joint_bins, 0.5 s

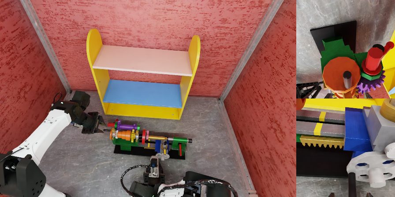R joints 75 101 32 1 68 59, 217 -87 55, 93 -10 -35, -5 -99 13, 34. L joints -7 92 82 -65 24 -94, 330 192 194, 19 -44 -88, 97 -7 24, 35. Camera -60 -33 882, 66 0 -75, 4 -100 3

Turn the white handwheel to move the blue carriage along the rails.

120 132 123 152 125 111 93 128 128 128 128 128 128 96
